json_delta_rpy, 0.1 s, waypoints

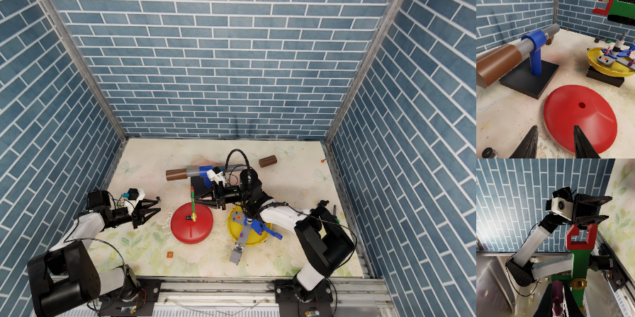R 233 64 249, -17 99 -1, 5 0 -100, 10. L 257 244 143, 46 -83 -31, -85 -51 10, 35. Camera -108 -59 899, 63 -1 -78, 0 -100 2

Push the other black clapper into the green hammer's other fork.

{"right": {"position": {"x": -3.4, "y": -4.3, "z": 1.7}, "rotation": {"roll": 2.0, "pitch": -9.3, "yaw": -4.8}, "grip": 0.00}, "left": {"position": {"x": 20.4, "y": 28.0, "z": -32.9}, "rotation": {"roll": -0.4, "pitch": -2.0, "yaw": 1.6}, "grip": 0.39}}
